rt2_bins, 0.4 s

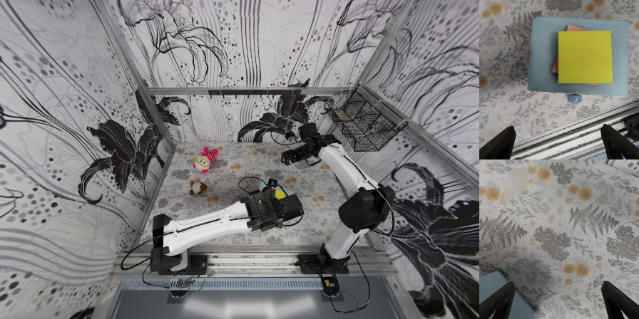R 439 -207 216, 44 19 -88, 39 -92 0, 91. L 157 -36 239, 46 -15 -88, -35 -94 -2, 91. Camera -55 59 799, 64 0 -77, -1 -100 0

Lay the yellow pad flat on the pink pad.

0 128 128 128 128 128 128 1 118 137 130 128 128 128 0
